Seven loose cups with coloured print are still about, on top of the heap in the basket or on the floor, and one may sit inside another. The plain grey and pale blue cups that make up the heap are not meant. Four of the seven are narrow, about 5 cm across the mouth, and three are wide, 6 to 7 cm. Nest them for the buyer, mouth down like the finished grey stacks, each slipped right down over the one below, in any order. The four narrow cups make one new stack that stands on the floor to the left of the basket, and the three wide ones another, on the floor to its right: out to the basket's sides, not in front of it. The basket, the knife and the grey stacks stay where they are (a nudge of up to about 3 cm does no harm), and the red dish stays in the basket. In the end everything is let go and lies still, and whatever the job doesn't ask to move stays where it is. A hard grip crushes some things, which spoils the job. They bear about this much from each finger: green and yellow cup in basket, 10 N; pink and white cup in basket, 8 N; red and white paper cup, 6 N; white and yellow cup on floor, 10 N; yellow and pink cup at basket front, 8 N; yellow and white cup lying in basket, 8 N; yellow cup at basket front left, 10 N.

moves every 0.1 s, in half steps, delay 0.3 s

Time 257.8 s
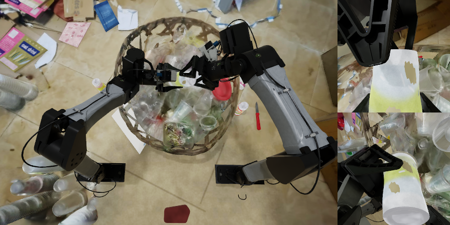C576 R515634315429569512568572488066 L513641319598521502494534406058

R493526509492504497500
R495526508492502497500
R495524508492502497500
R495524508494502496500
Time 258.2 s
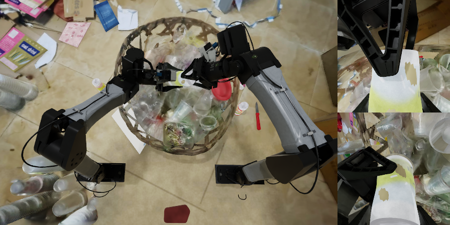C576 R515636315430570513569571487055 L513641319598521502494535406058

R495522508494502496500
R495522508494502496500
R497522508494502496500
R497522508494502496500
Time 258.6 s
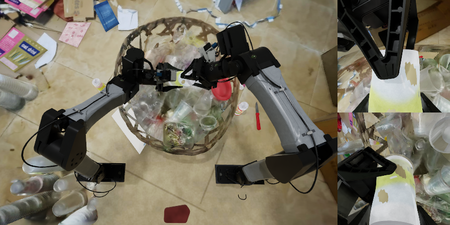C576 R515636315430570513569571487055 L513641319598521502494535406058

R495522508494502496500
R495522508494502496500
R497522508494502496500
R497522510494502496500
R497522510494502496500
R497522508494502496500
R497522508494502496500
R497522508494502496500
R497522508494502496500
R497522508494502496500
R497518508496504496500
R501508508 L496500502
R502502506 L496500504
R504502506 L496500504
R504502506 L496500504
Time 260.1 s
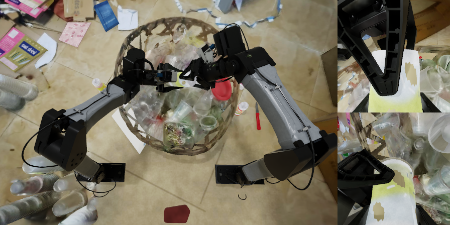C576 R514639315430571511569570485055 L514641318598521501493534406058

R504502506 L496500504
R504502506500502498494 L496500504
R504502506500502498494 L496500504
R502502504 L496500504
R504502504
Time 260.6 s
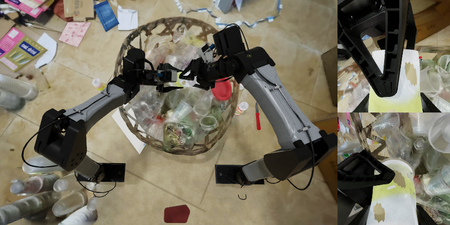C576 R514639316431571511569570484053 L514641318598521501493534406058

R504502504
R504502504
R504502504
R504502504
R502502504
R502502504
R502502504
R502502504
R502502504
R502502504
R502500504
R502500504
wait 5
R500498502500500500505
R500498502500500500505
hold
R500494498
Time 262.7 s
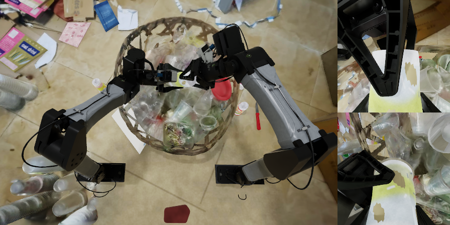C576 R513639316431571511569570484054 L514642318598521501494534406058

R500494498
R502494498
R502494498502500500494
R500494498502500500494
R500496498
R502496498
